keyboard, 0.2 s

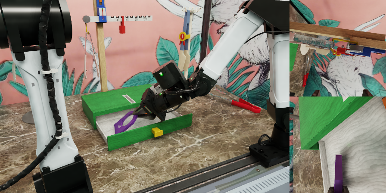R -27 331 646, -75 55 37, 63 77 11, 8. L -252 49 716, 49 19 85, 1 -98 21, 48. Camera 410, 0 38 92, 100 0 0

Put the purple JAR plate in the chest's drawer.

R> x8 L> x1
